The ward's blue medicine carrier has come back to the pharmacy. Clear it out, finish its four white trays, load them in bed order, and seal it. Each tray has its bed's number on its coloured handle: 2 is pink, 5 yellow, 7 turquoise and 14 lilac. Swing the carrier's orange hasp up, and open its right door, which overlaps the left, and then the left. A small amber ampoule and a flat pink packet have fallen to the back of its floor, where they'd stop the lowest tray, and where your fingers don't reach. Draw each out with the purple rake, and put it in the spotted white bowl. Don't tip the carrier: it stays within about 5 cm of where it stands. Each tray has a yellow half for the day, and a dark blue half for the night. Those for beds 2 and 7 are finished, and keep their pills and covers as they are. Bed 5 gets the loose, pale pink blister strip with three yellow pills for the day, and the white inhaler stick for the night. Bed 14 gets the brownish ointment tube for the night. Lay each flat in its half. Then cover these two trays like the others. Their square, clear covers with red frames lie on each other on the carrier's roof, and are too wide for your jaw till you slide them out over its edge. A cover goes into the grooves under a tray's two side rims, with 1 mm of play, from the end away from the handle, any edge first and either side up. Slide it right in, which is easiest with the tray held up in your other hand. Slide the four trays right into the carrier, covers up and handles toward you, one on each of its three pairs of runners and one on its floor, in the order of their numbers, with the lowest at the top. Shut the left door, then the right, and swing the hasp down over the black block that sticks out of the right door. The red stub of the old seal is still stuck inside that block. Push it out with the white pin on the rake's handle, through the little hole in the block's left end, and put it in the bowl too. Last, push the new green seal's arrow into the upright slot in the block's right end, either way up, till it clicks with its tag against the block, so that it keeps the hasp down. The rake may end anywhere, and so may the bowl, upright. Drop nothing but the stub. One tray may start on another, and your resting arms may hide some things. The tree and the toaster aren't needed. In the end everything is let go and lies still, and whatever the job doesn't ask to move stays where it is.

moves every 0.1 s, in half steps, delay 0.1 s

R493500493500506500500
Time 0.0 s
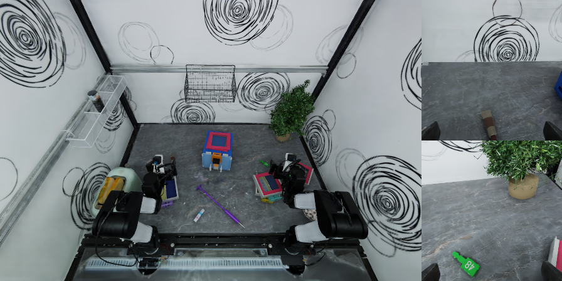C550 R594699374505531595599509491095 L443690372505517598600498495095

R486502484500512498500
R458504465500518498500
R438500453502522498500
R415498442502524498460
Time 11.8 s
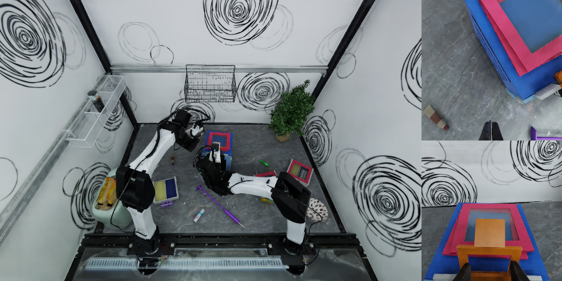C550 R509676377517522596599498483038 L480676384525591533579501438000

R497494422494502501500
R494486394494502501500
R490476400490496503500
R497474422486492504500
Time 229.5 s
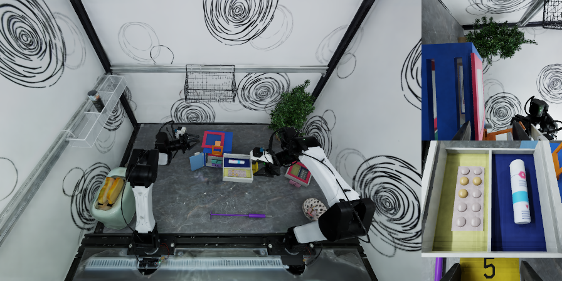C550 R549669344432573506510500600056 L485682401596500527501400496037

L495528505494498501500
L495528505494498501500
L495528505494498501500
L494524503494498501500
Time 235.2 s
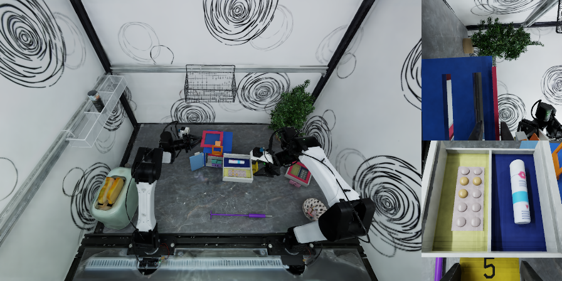C550 R549669344432573506510500600056 L488688405597500526502400496015

L500488500
L510488497
L515488494504504498500
L515490494
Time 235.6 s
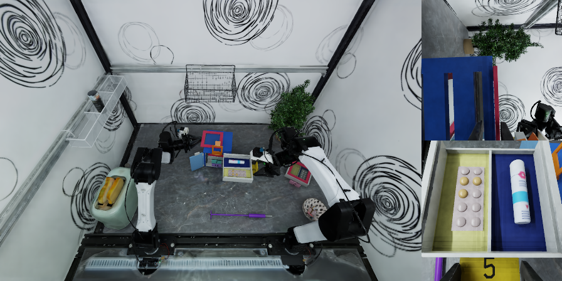C550 R549669344432573506510500600056 L487688405596501527502400497015

L512490497
L510492497
L510492497
L510492497
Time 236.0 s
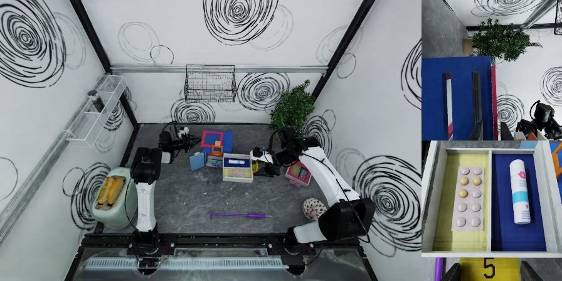C550 R549669344432573506510500600056 L487688405596501527502400497015

L510492499
L510494499
L508496499
L506498499
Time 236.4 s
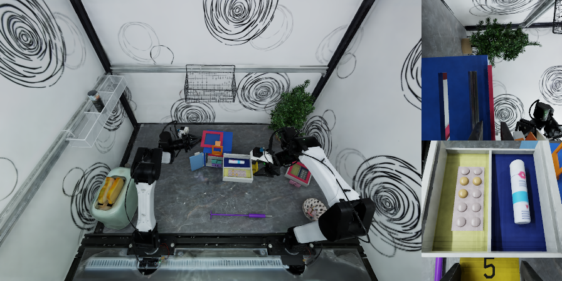C550 R549669344432573506510500600056 L488687405596500526501400496015

hold
hold
hold
hold
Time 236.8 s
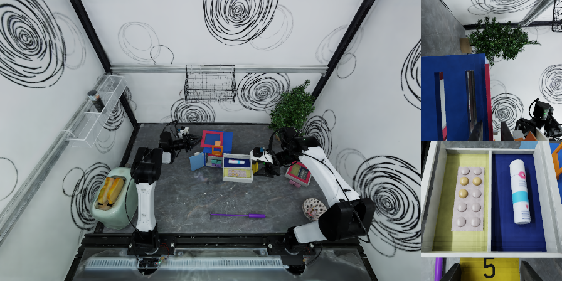C550 R549669344432573506510500600056 L488686405597499526501400495015

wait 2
L500504502
L500504502
L500504500
L500506500
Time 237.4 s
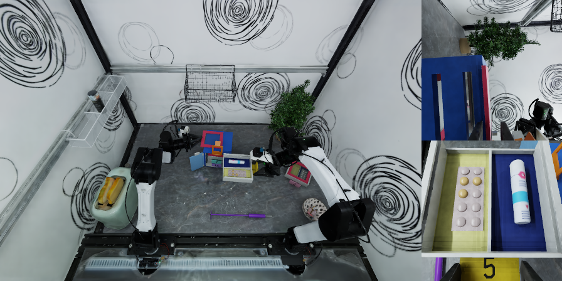C550 R549669344432573506510500600056 L488686405597499526501400494015

L500506500
L500506500
L500506500
L500506500
L500506500
L500506500
L500506500
L500506500
L500506500498500500513
L500506500498500500513
L500506500498500500507
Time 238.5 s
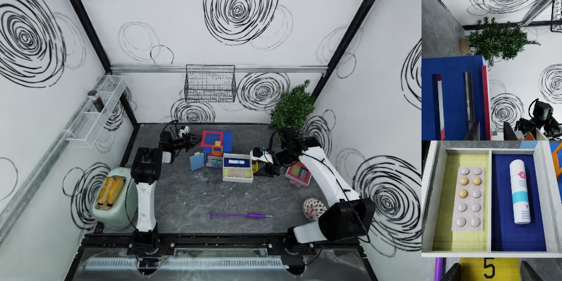C550 R549669344432573506510500600056 L488686405597499526501400495024

hold
hold
hold
L506502499500496502500
L514504500498494504500
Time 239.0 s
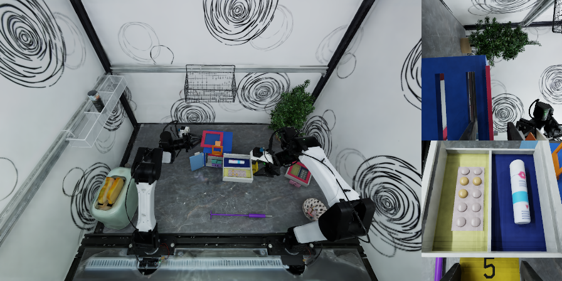C550 R549669344432573506510500600056 L488687405597500526501400495027

L516502498496494504500
L516498496496492504500
L509488495498492504500
L507478495502492504500
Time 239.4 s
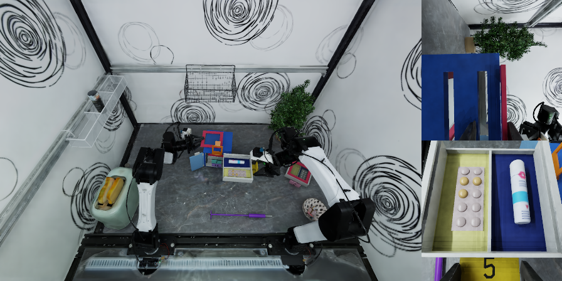C550 R549669344432573506510500600056 L491689405596502527503400498027

L507480495500494502500
L505480493
L503480494
L501480494
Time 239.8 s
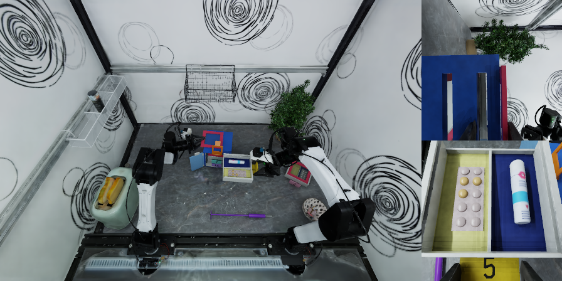C550 R549669344432573506510500600056 L492689405596503529504400499027

L501478494
L501480494
L499480494
L500480496
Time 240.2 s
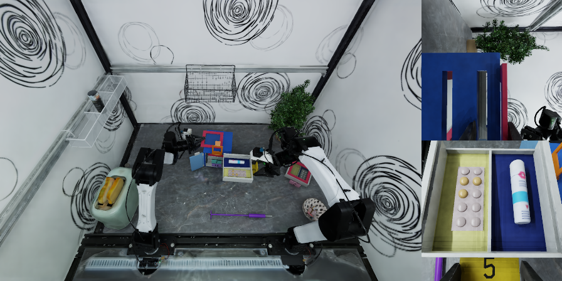C550 R549669344432573506510500600056 L492689404596504529504400500027

L498484500506498499500
L498488502
L498494502
hold
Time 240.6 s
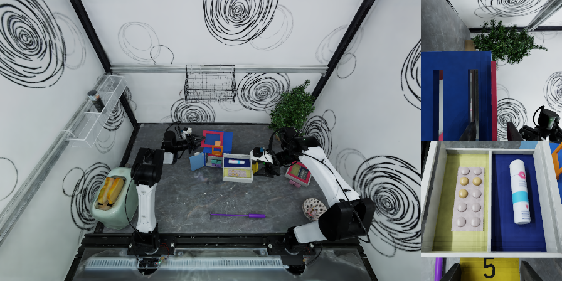C550 R549669344432573506510500600056 L492687404595504530504400499027

hold
hold
L498498500502500500472
L498498500502500500472
L498500500502500500490
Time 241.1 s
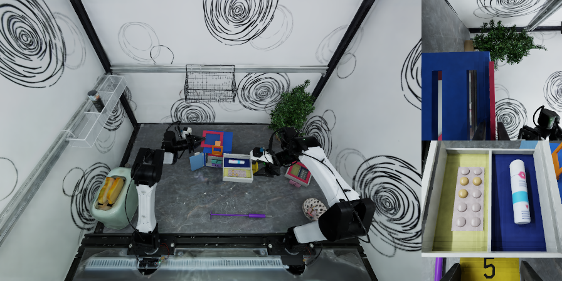C550 R549669344432573506510500600056 L492686404595503530504400498007

L500510500
L500508500
L500506500
L498506500
L500506500
L494500501
L488494501496502500496
L486486502
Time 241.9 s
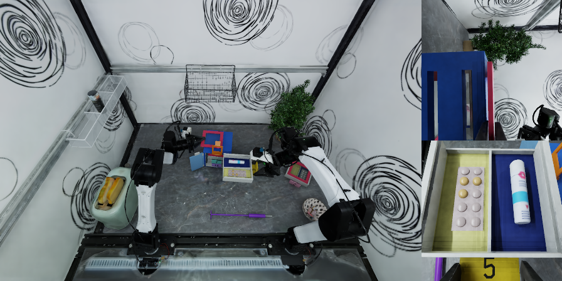C550 R549669344432573506510500600056 L492686404595503530504400497005

L486476504498500500496
L488472503
L490472503
L490472501
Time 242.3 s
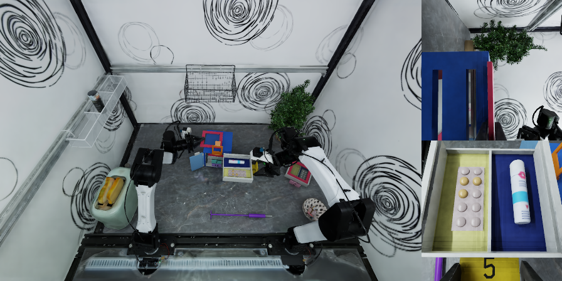C550 R549669344432573506510500600056 L492687404595504530504400499005

L492472501
L494474503
L498480500
L502488500
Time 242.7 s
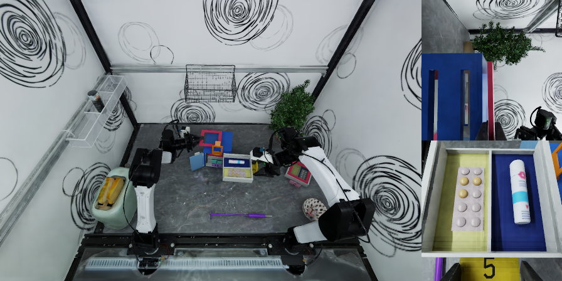C550 R549669344432573506510500600056 L490684404595504531504400499005

L502492502
L502494502
L500494502
hold
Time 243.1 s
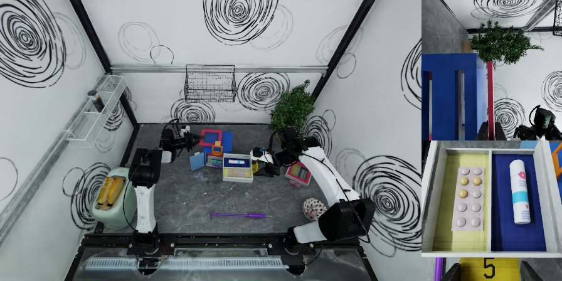C550 R549669344432573506510500600056 L490683404595503530504400498005

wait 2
L484496500500502500496
L466492498498504500496
L438482503
L420472507494502501496
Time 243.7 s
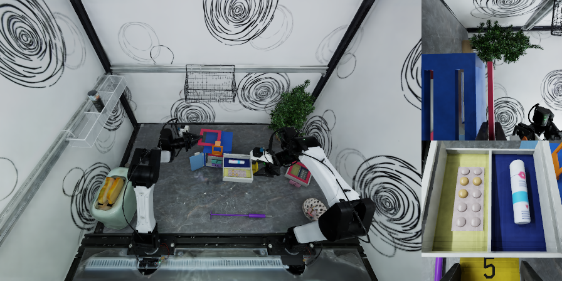C550 R549669344432573506510500600056 L489683404596503529504400498005

L432450508494500501496
L454432503492500501496
L483406494494502501496
L499390488496502500496
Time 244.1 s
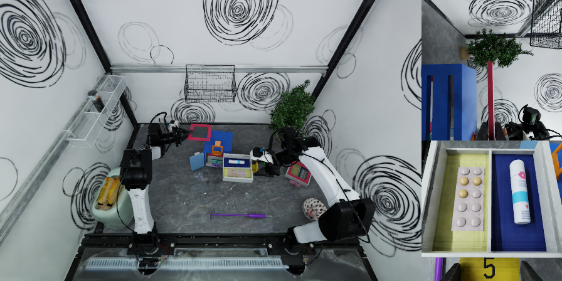C550 R549669344432573506510500600056 L475673407595504532504400499005

L504400469502498500496
L507418455504494500496
L507460423504490498496
L508496400502488496496
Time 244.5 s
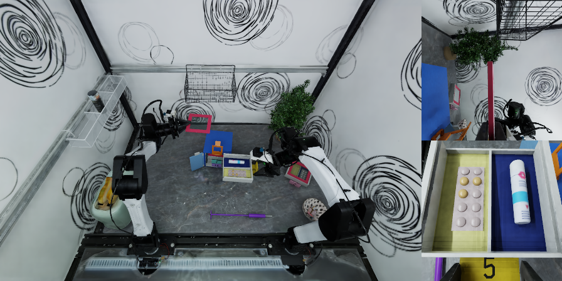C550 R549669344432573506510500600056 L475653403595502531504400491005

L512522382500486496496
L517522375504486496496
L517516373508484497496
L513514374510484497496
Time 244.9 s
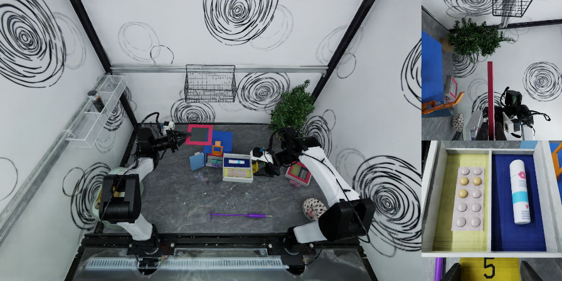C550 R549669344432573506510500600056 L476652382593500536504400492005

L510516378508482497496
L508522380506482497496
L511524402504486498496
L511528422500488500496
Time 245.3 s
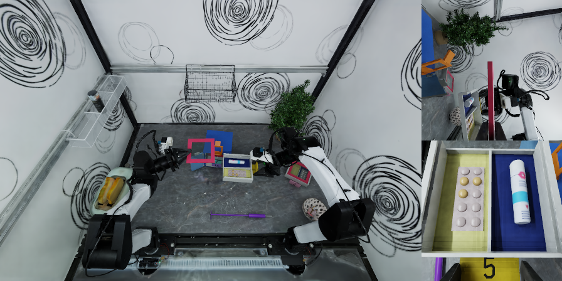C550 R549669344432573506510500600056 L479652358591496541502401486005

L524538463490496501496
L537550488482504502496
L542558513476508503496
L539562524474508505496
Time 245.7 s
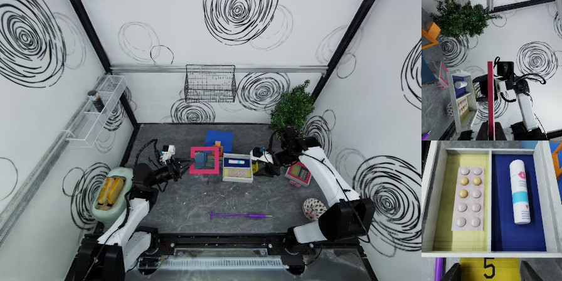C550 R549669344432573506510500600056 L484651345592494538501402482005

L525546523480504504496
L512526519490500503496
L506512513
L504512514
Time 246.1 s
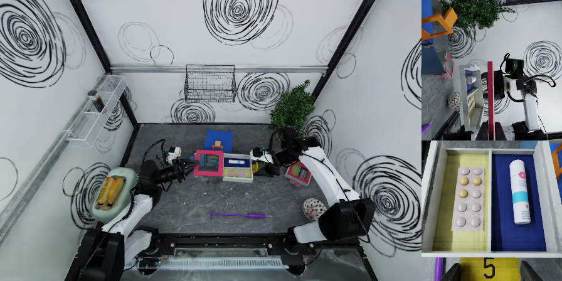C550 R549669344432573506510500600056 L487656346594498535502400491005

L503512512
L503512512
L503510510
L503508508
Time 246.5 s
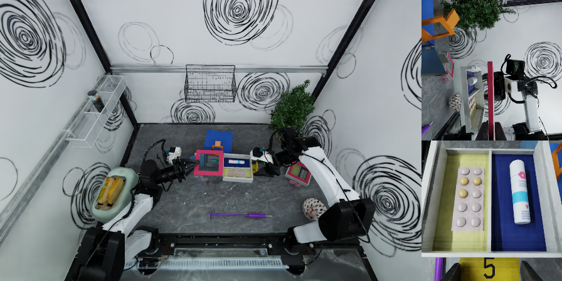C550 R549669344432573506510500600056 L488657347594499535502400491005

L502502504
hold
hold
hold
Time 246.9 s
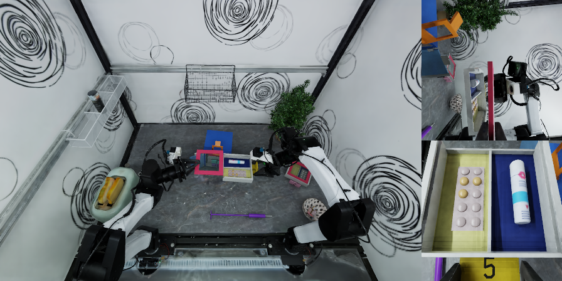C550 R549669344432573506510500600056 L488658348593500536503400492005

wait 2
L502504500
L504508502496502500496
L506510501
L506512503494502501496
L504508502
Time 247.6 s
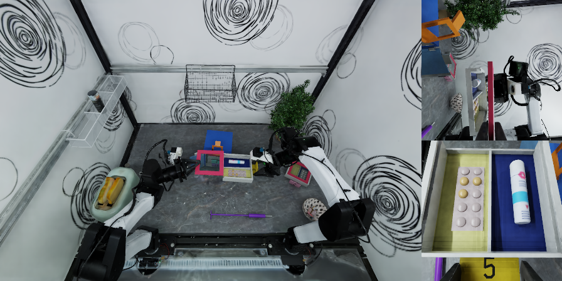C550 R549669344432573506510500600056 L489659348593500535503400493005

L500506502
L500508500
L500512500496500500496
L500518500494500501496
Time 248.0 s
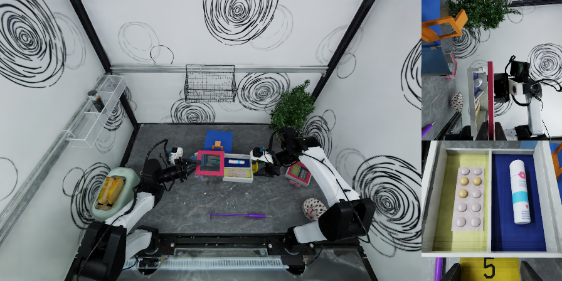C550 R549669344432573506510500600056 L489660348594501535503400494005

L500522500492500501496
L500520498494500501496
L500518498
L500514496
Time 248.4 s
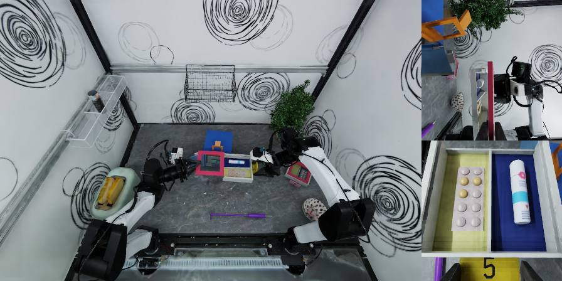C550 R549669344432573506510500600056 L489661349594502535503400495005

L500514496
L500514496
L500514496
L498514496
L498512496
L500508498
hold
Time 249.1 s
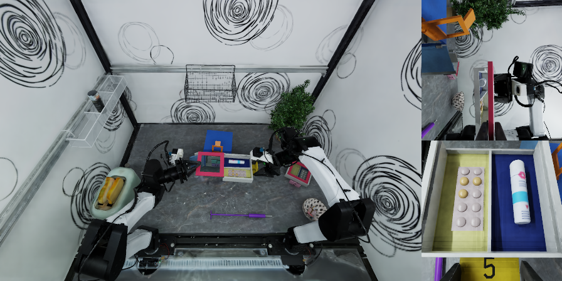C550 R549669344432573506510500600056 L489662348594502535504400496005

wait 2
L500506500496502500496
L502510500
L506510501494502501496
L508510501496504500496
L512504501496504500496
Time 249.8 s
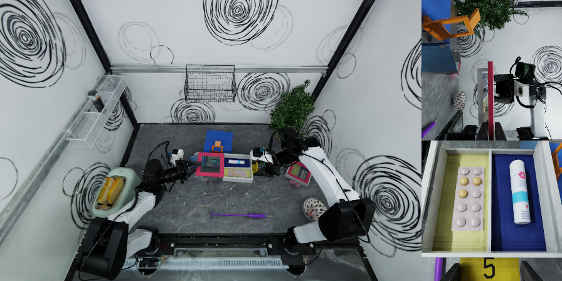C550 R549669344432573506510500600056 L489664349594503535504400498005

L514500502498506500496
L516492502500506500496
L519490504500506500496
L515486504
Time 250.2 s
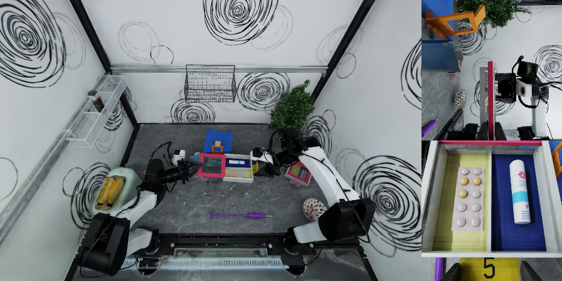C550 R549669344433574506510500600056 L491665349594504533504400500005

L509486505
L505486505
L505486505
L504486504
L504486504
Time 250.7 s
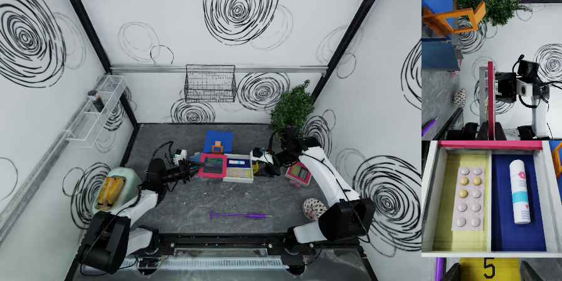C550 R549669344432574506510501600056 L492665349595504532504400500005

L502488504
L500494502
L500496500
hold
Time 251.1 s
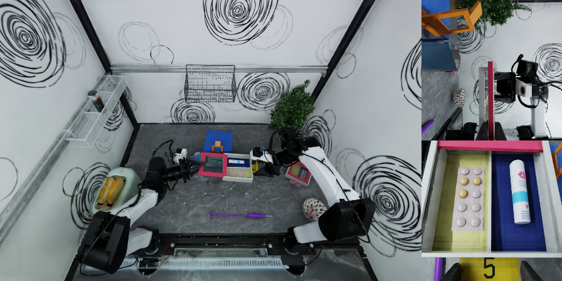C550 R548668344431572506509500600056 L493664349595504532504400500005

hold
L510496503502498500496
L521496506502496498496
L532496502
L534496502502494498496
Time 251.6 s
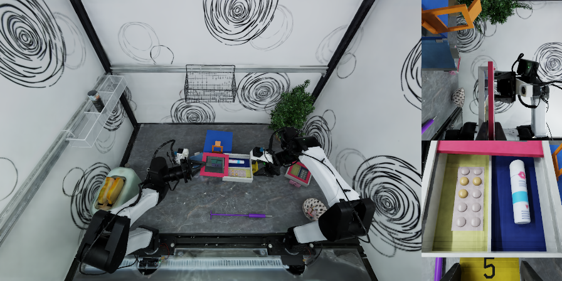C550 R548668344431572506509500600056 L495664349595504531504400500005

L534494502502492498496
L535494504504492498496
L535494504504492498496
L535494504504494498496
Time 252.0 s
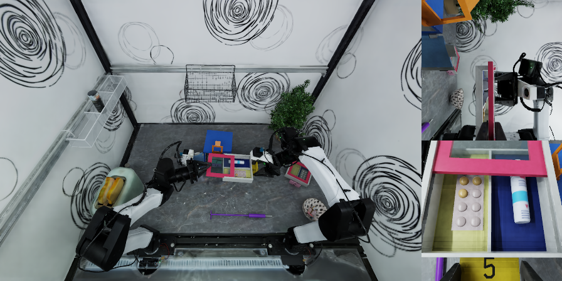C550 R548668344432573506510501600056 L501664348595504532505400500005

L536492502504494498496
L536492502504494496496
L536490500504494496496
L536490500505494495496
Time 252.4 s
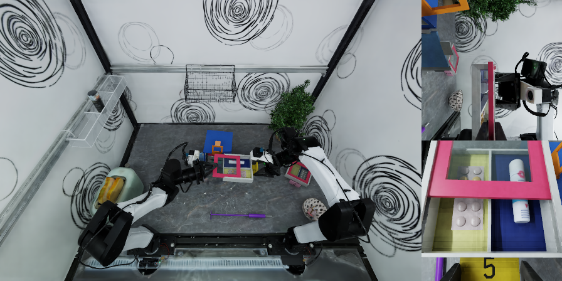C550 R549669344432573506510501600056 L507664348594505532505400501005

L536490498505496495496
L536492496505500495496
L522492497
L510490497
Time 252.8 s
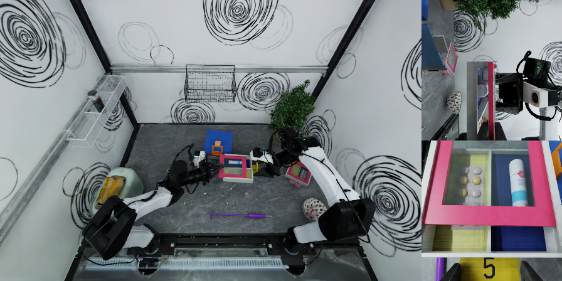C550 R549669344432573506510501600056 L513665347594505533505400501005

L504490498504500498514
L502490498504500498509
L502490498504500498506
hold
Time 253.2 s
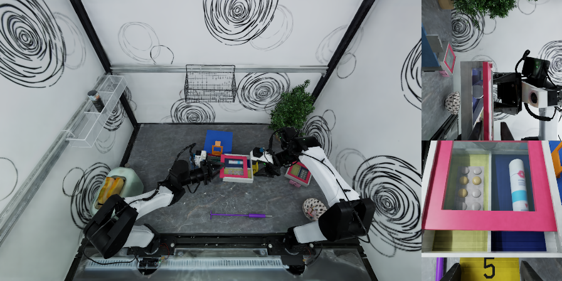C550 R549669344432573506510501600056 L515664347594503533504400500014

hold
hold
hold
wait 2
L492504499500498500500
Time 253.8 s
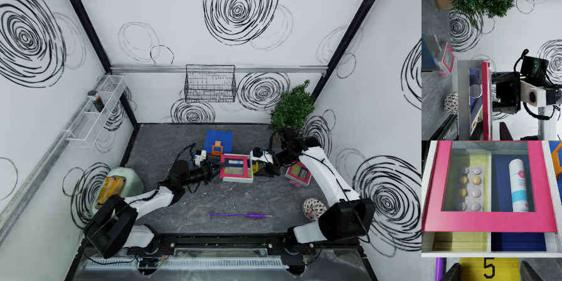C550 R549669344432573506510501600056 L515663347595503532503400499013

L486504498
L478504501500494500500
L474502505500492500500
L479502507500494500500
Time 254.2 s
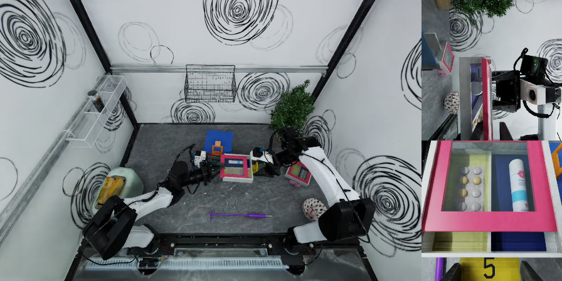C550 R549669344432573506510501600056 L514663346595502533503400498013

L483504510500494500500
L487506508
L489506505
L489506507
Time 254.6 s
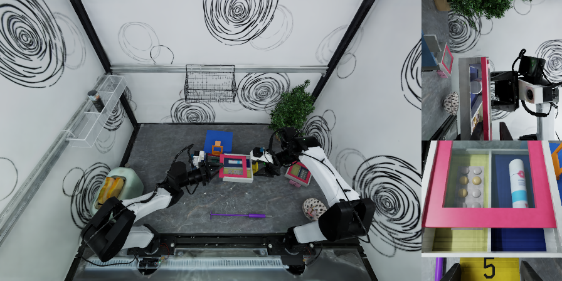C550 R549669344432573506510500600056 L513663346594501534502400498013

L489506507
L493504505
L494502503
L498504500
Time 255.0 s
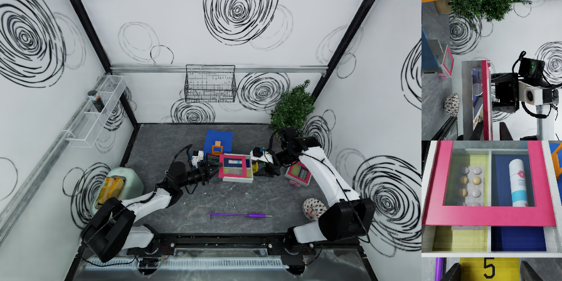C550 R549669344432573506510500600056 L512663346594501535502400498013

L498504502
L500504502
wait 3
L494506501498498500500
L488510499
L488510499
L492504499
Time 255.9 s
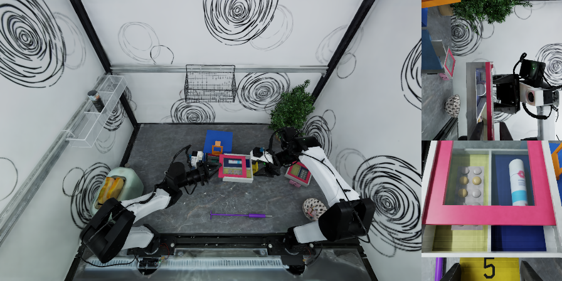C550 R549669344432573506510500600056 L511664347593502536503400498013

hold
L500496496
hold
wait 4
L502500500500500500486
